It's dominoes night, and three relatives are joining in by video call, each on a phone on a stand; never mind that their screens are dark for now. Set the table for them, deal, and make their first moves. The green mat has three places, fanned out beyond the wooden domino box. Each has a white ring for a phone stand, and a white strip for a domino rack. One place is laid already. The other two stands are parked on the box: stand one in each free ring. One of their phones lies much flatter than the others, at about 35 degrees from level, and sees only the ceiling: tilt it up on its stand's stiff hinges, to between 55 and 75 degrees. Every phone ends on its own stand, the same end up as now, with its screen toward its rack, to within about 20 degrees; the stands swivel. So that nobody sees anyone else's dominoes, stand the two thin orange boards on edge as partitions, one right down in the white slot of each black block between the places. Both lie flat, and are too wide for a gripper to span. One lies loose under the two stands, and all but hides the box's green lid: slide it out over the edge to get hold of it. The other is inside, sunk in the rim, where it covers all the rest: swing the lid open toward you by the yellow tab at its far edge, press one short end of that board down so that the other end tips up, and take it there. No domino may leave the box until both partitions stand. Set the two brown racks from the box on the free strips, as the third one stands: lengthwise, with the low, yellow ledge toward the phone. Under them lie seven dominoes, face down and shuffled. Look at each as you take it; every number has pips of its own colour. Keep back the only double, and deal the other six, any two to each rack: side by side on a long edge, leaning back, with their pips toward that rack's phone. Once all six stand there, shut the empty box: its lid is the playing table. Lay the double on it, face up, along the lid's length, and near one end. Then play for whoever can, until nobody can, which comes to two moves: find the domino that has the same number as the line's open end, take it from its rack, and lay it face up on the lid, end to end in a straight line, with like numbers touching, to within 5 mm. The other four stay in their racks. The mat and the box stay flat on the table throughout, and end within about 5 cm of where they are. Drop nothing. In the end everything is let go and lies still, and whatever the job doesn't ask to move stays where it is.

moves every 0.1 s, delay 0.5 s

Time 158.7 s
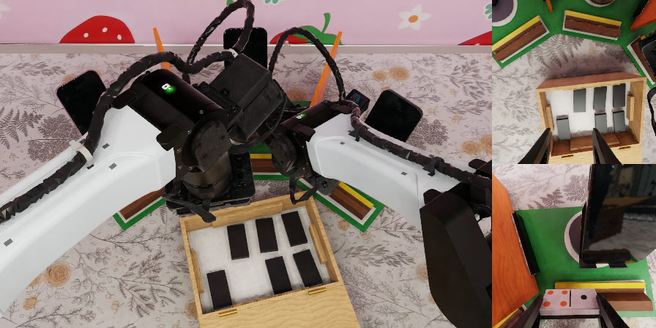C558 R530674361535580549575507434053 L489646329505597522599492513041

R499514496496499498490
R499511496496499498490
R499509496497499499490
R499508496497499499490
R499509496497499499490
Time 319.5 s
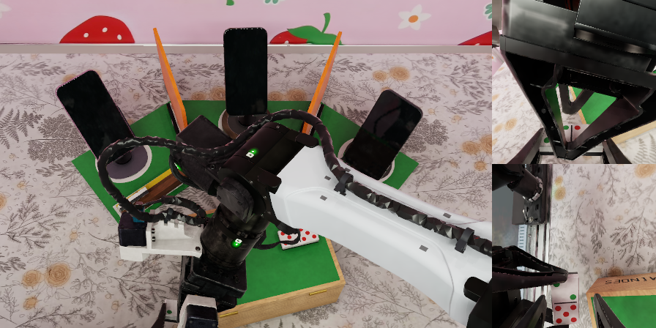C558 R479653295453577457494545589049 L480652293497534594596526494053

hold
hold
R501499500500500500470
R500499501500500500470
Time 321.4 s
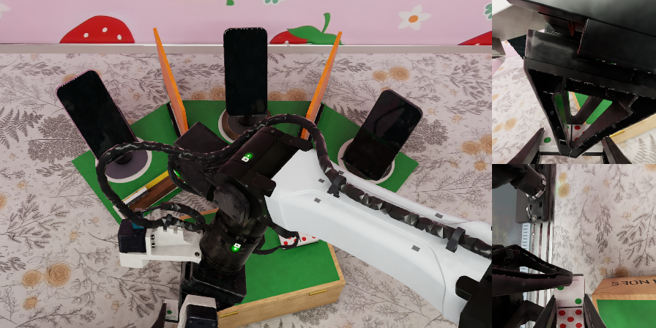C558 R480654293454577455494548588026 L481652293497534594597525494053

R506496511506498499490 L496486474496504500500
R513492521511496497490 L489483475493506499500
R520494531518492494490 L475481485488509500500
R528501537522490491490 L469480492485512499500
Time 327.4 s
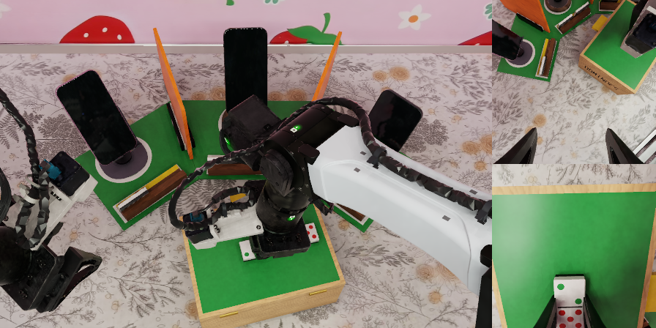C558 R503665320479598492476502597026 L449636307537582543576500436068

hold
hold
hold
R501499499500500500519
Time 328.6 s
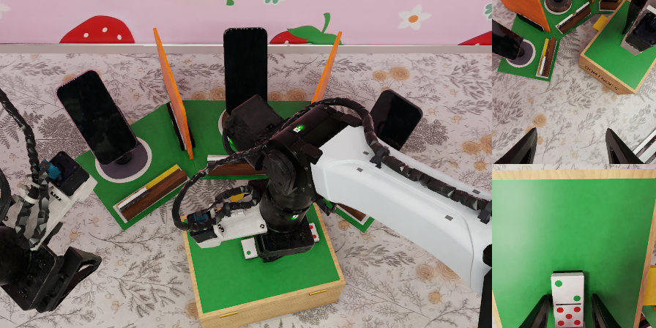C558 R505665321482598495476501597044 L448636307536582544577500436068

R497483499502501504500 L520506533502487497500
R503485498501505505500 L521502535503487497496
R508484497501510506500 L523499538504487496500
R514483496500514507500 L529500543504487496500
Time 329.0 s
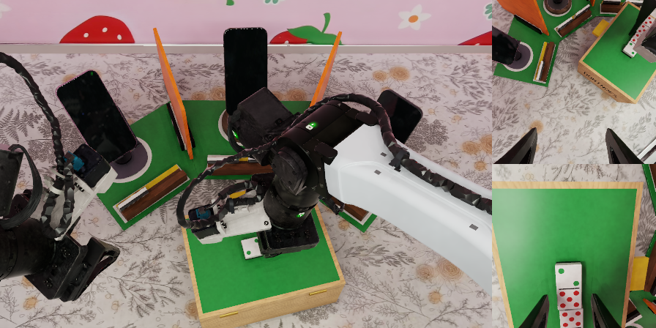C558 R505658321477597500476494597044 L455640313534584543579499438068

R509487499500512507500 L523499536504489497500
R508490499500512508500 L523500535504488497500
R509493499500513508500 L524500537505487497500
R513493497500515509500 L529503541504486497500
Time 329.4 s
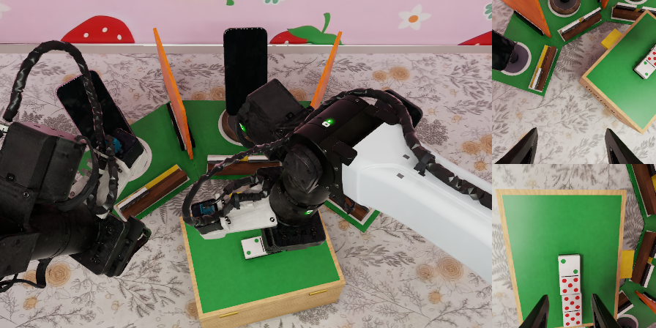C558 R507654319475597502480493598044 L462644321530584545585498447065

R507491500501513509500 L523503534503488497500
R505490501501513510500 L523504533503487497500
R505491501501514510500 L524504534503487497500
R510492500500516510500 L530507539503486497500
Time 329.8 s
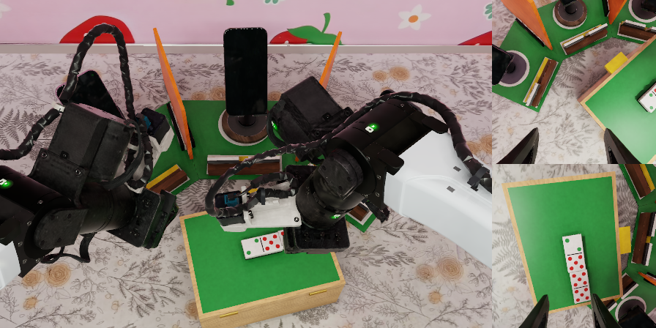C558 R514651317473596506492492599044 L469647330526584548589497455065

R506492501501512509500 L523507531503488498500
R505491502501512510500 L522509529503488499500
R506492501501513510500 L524510530502487499500
R510492500501516510500 L530511536503486499500
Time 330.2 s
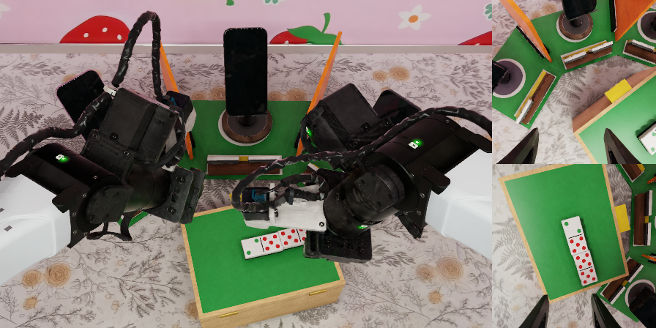C558 R520648316470595511507491599044 L477650339522583551594496465065

R506491502501512509500 L523512527502489499500
R506490503502512509500 L521516524501489500500
R508491503501513510500 L522516525501488500500
R512492500501515510500 L528518531501487500500
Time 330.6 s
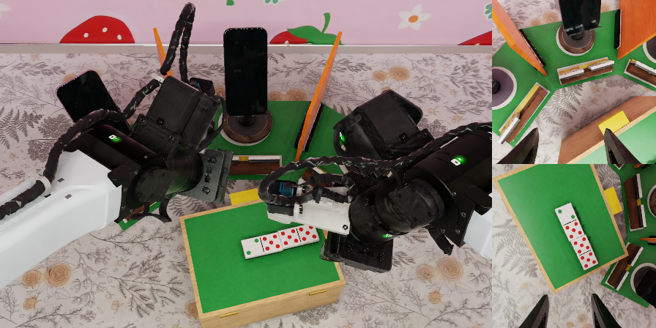C558 R525647314467593515521491597044 L485653348518583553597496475065

R507491501501512509500 L521519521500489501500
R507490502502513510500 L517525517499489502500
R511491501501515510500 L516529516498489503500
R515491500501516510500 L520529520499489502500
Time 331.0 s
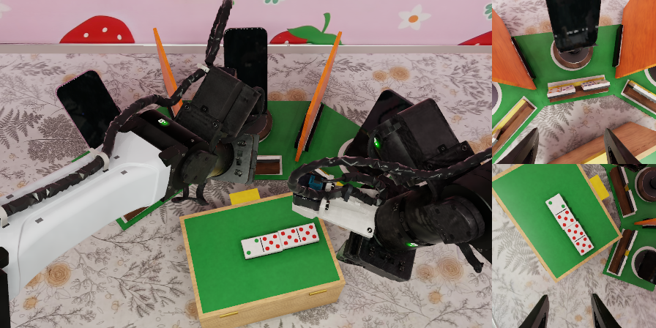C558 R531645313465591521534491594044 L493657357514582556599495484065

R517488500502517510500 L516533514499491503500
R517489500501516510500 L508532507498492503500
R516491499500514509500 L503528504498494503500
R510494499499510508500 L502520504499495503500
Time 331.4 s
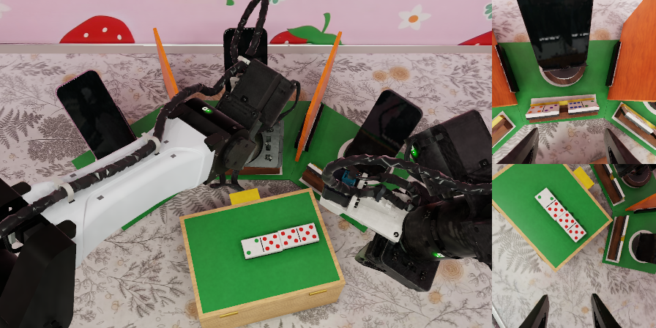C558 R539643311464589528550493586044 L502663365509581558600493494065

R506496499499508507500 L501514503500496503500
R504497499499507507500 L500511501500497503500
R504496500500506506500 L500510500500498503500
R503495501500505506500 L500510499499498503500
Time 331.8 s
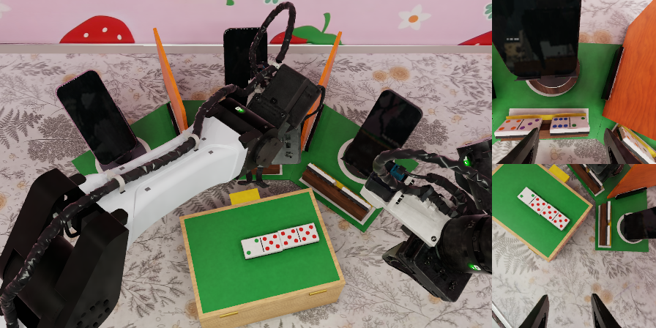C558 R546639310464585537565494576044 L506671368505582557600494500065

R502496502500505506500 L500510499499498503500
R502497502500505506500 L500510499499499503500
R502497501500504505500 L500510499
R500496502500503505500 L499508499
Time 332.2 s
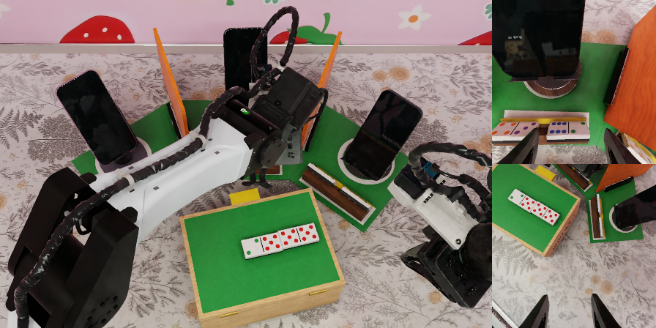C558 R550638308464584540570497571044 L506671369504581558600494501065

R497497503500501504500 L499503500
R495498504500500504500
R495498504501500504500 L500497501
R495498505501500504500 L500498501
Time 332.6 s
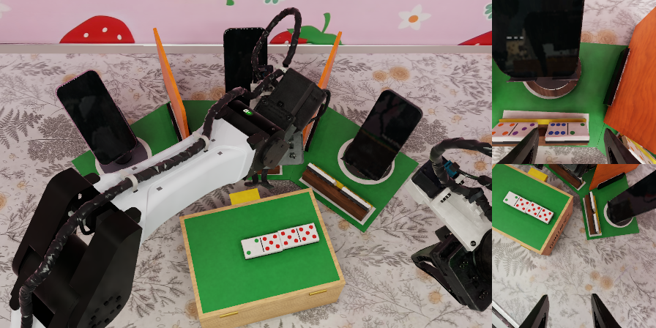C558 R552638308465584542575498567044 L507673369503582558600495502065

R495498505501500504500
R495497505501500503500
R496498505
R497498505
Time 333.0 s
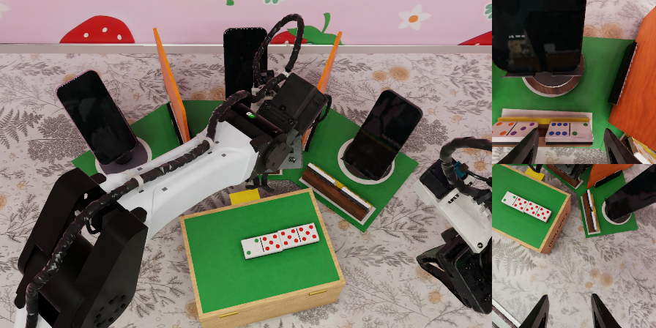C558 R553638307464584542576499566044 L506674369501582557600497502065

R498499504
R499499502
hold
hold
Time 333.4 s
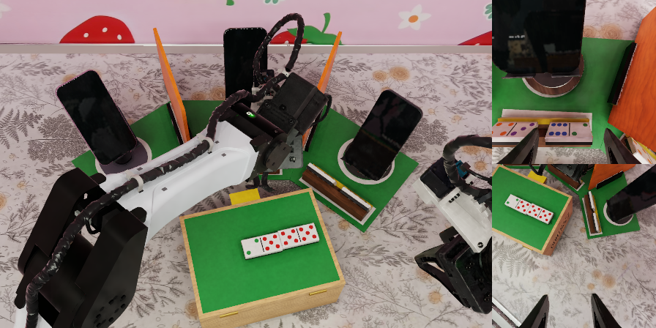C558 R552637308462583542576501565044 L506674369501582557600497502065

hold
L500505498
L499510497499500501500
L498514497498500502500
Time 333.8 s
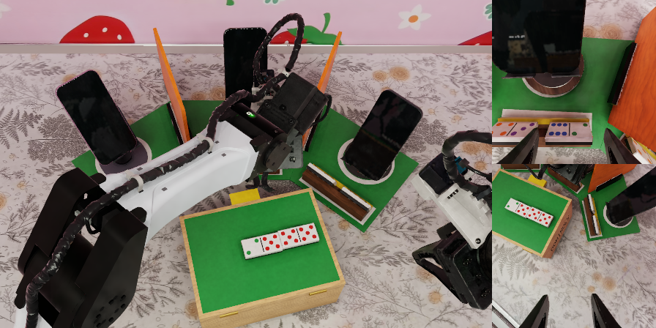C558 R552637308462582542576502565044 L506674369501582557600497502065

L499513497
L498516497497500502500
L498519496497500502500
L498520496497500502500
L498520496497500502500
L498521496496500503500
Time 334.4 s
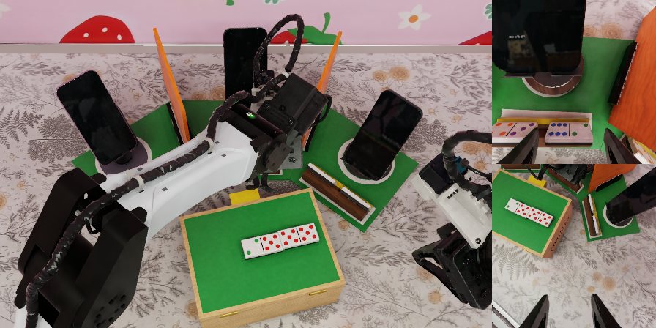C558 R552637308462582542576502565044 L506674369501582557600497502065

L498520496497500502500
L498517496497500502500
L498511497
L499509497
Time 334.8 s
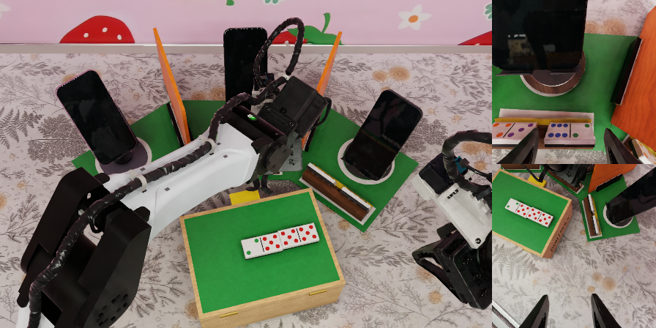C558 R552637308462582542576502565044 L506676368501583556600498502065

L499509497
L499509497
L499509497
L499508497
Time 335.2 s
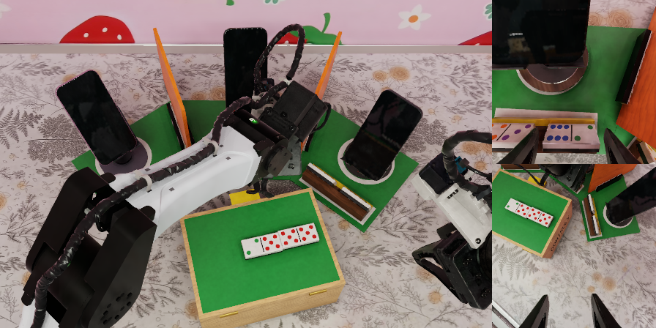C558 R552637309462582542576501565044 L506679368500584555600499502065

L499506498
L499504498
L499502498
L500502499
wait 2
